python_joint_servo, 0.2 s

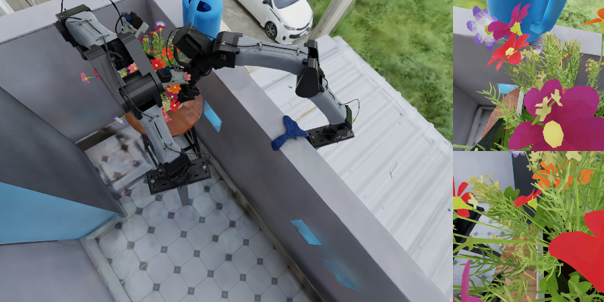R joints 62 143 136 -42 -31 -35, 217 283 142, -19 74 -65, 95 30 6, 52. L joints 23 111 91 -79 56 90, 365 309 169, 23 -80 -55, -91 -37 17, 53. Camera -194 317 777, 28 -23 -93, -31 -94 14
right.servo_j([1.082, 2.496, 2.377, -0.737, -0.542, -0.615])
right.gripper.move(0.052)
left.servo_j([0.393, 1.941, 1.582, -1.387, 0.977, 1.578])
left.gripper.move(0.053)

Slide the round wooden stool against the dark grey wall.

right.servo_j([1.077, 2.480, 2.412, -0.734, -0.551, -0.612])
right.gripper.move(0.054)
left.servo_j([0.405, 1.925, 1.604, -1.383, 0.944, 1.576])
left.gripper.move(0.054)
